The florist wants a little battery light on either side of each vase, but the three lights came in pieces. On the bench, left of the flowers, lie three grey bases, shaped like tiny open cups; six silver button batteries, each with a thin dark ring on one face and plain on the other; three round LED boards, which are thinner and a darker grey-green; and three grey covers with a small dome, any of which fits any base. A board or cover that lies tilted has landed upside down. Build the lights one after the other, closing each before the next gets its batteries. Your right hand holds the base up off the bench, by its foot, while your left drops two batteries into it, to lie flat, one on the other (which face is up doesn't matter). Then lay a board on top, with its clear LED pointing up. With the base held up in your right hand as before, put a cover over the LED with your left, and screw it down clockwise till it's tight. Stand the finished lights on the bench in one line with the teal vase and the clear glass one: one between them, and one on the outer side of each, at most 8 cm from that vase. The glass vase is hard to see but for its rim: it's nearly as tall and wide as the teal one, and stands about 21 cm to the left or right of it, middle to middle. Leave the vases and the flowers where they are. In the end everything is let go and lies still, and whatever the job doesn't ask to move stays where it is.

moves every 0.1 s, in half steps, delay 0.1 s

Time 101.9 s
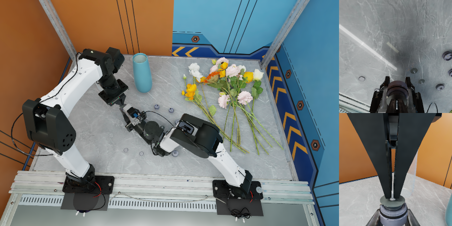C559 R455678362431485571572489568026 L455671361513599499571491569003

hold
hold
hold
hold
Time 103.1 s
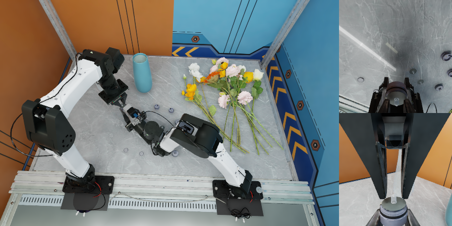C559 R455678362431485571572489568026 L455671361514599500571490569041

L500500500500500500506
hold
hold
hold
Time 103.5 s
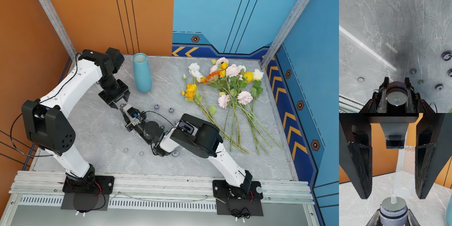C559 R455678362431485571572489568026 L455671361513599500571490569047

hold
L497478500
L494456500
L494458500
L496470501
R517500525501506499490 L496494493
R535500549501512499490 L497498494
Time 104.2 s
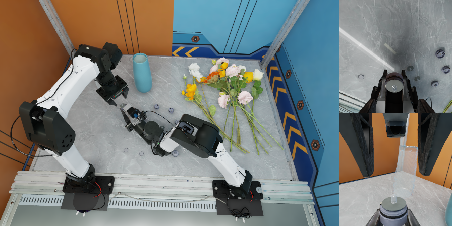C559 R455678362431485571572489568026 L455666361514599501571489569047

R550500571500518500490
R543500561500516500490
R547500560501516499490
R547500557501514499490 L500498503
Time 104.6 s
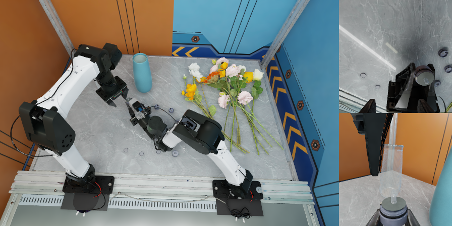C559 R462678372438485577578489561026 L454666360514599501571490569047

R554500567501516499490
R543500553501512499490 L500504503
R548498551501514499490 L500504503
R552496550501514499490 L500504503
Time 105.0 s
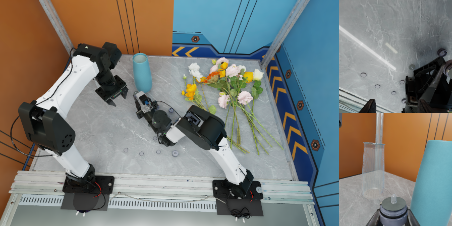C559 R470678381445485582583489554026 L454665360514599501571490569047

R562494558501516499490 L501504501
R551494546501512499490
R558490545501514499490
R561484539501514499490
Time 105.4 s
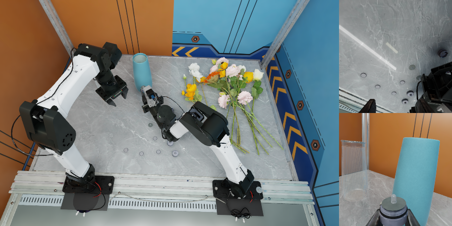C559 R478678389451485586587489548026 L454666361513599500571490569047

R573476544501516499490
R561472533503512500490
R565458535504514502490 L526510487
R567448531506514503490 L550520475500498503500
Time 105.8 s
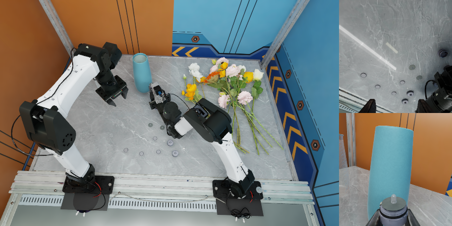C559 R487680395457487589590488542026 L454666361514599500571490569047

R578442537506516503490 L572530463
R563450529504514502490 L556524470
R565454529504514502490 L552520474503490503500
R568460527503514500490 L555518477506488503500
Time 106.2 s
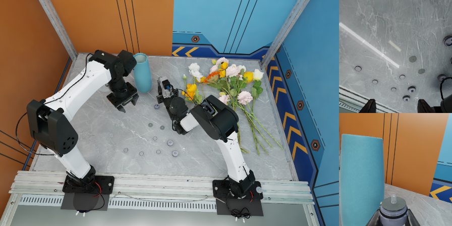C559 R497675400465485592593489534026 L465670355512599498573493568047

R580462530501516499490 L565524467505488506500
R564462525501514499490 L553518472504492504500
R566460524503514500490 L550520475504488504500
R569462521501514499490 L553526475503486506500
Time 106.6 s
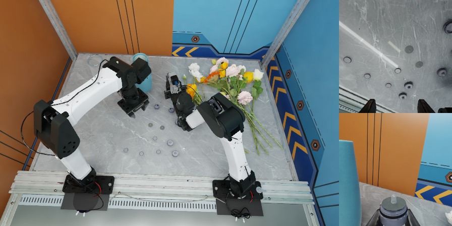C559 R508673405472484595596489526026 L476672350510599500572492569047

R581462523500516500490 L563536468503486509500
R567464520500514500490 L551534472498490507500
R570462517501514499490 L549534474500488506500
R570464514501514499490 L552532474501488507500
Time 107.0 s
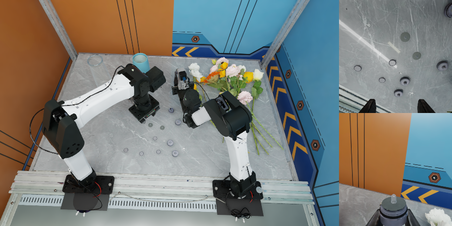C559 R518670408479484597598489519026 L485676345508600500571494570047

R583466516499516499490 L565534467503488509500
R567466514500514500490 L555528471501492507500
R567470514501514499490 L556524478504488504500
R567476514501514499490 L559520481506488503500
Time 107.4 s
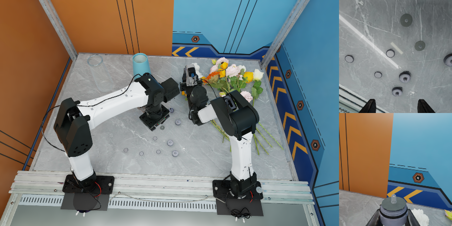C559 R529668411487484598599489511026 L494681339504600498571499571047

R580482519499516499490 L569526474506488503500
R566480515500514500490 L555522477503492503500
R541478506501508499490 L543534482503490503500
R513476496 L534540490503488503500
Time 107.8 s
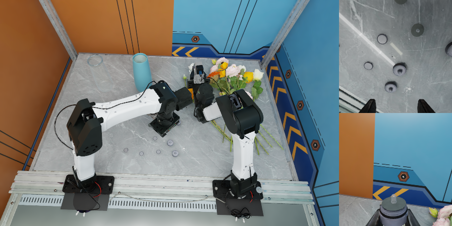C559 R539668414495485599599489504026 L503686335502600499569500572047

R503476494 L534546490504490504500
R503476494 L533546486503492503500
R503476494 L525532488504494502500
R503480494 L514526495504494499500
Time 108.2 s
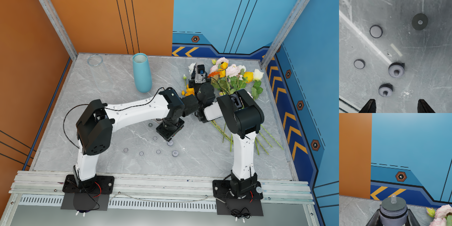C559 R539667414495484599599489503026 L508692334500600499567501574047

R503488497 L504528499
L499534499
R499508501 L496534496
R497506500 L496532496
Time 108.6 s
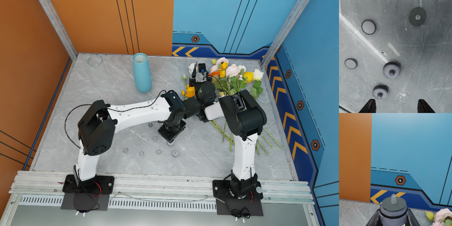C559 R539665413495484599599489503026 L509695334502600500566499575047

R497504500 L496532496
L495532494
L495530494
L495524494
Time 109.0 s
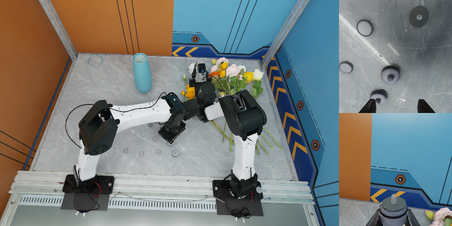C559 R539665413495484599599489503026 L509698334502600501566498575047

L495516494
L495514494
L492514494
L490514493
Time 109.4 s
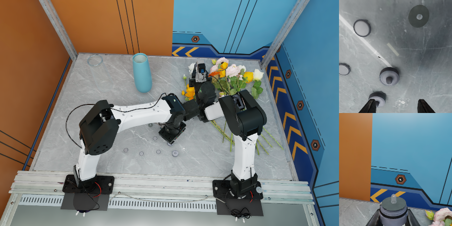C559 R539665413495484599599489504026 L509699334502600501566498575047

L492512494
L496506496
hold
hold
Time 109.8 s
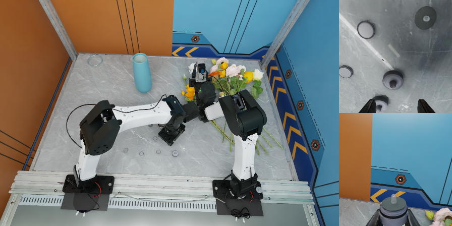C559 R539665413495484599599489504026 L508700334500600501565499576047

hold
L499514499
L496524498
L496532498
L500522500
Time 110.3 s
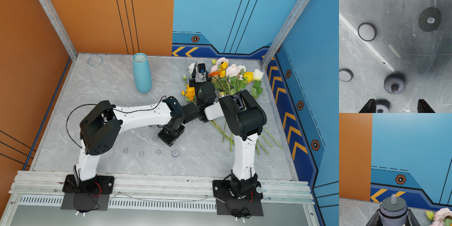C559 R539665413495484599599489504026 L507703333499600500565500576047

L506518503
L506514503
L503518503
L501520501
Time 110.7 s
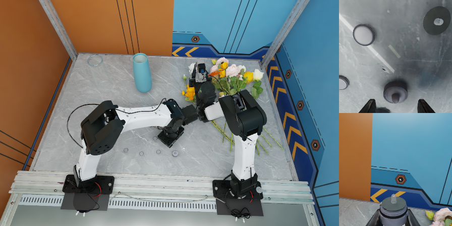C559 R539665413495484599599489504026 L507706333500600501565500576047

L501520501
L501516501
L501510501
L503504503
